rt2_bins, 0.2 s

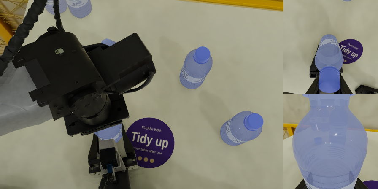R 192 65 49, 95 30 -6, 30 -95 0, 57. L 196 67 161, 0 -3 -100, 43 -90 3, 30. Camera 92 -22 701, 29 4 -96, 13 -99 0

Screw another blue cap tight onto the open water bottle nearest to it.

0 128 128 128 128 128 128 210 128 129 128 124 128 54 183
